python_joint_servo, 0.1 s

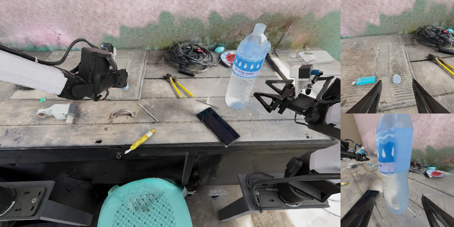R joints -35 88 16 52 -75 -17, 301 -399 132, 75 66 -8, 66 -75 -3, 91. L joints -40 108 57 21 -28 -15, 431 134 109, 89 -12 -43, -14 -99 0, 58. Camera -95 -56 483, 64 -3 -77, -3 -100 1
right.servo_j([-0.603, 1.530, 0.280, 0.907, -1.305, -0.290])
right.gripper.move(0.091)
left.servo_j([-0.702, 1.883, 0.993, 0.360, -0.494, -0.268])
left.gripper.move(0.058)

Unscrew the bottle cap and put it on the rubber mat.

right.servo_j([-0.608, 1.504, 0.275, 0.899, -1.317, -0.309])
right.gripper.move(0.092)
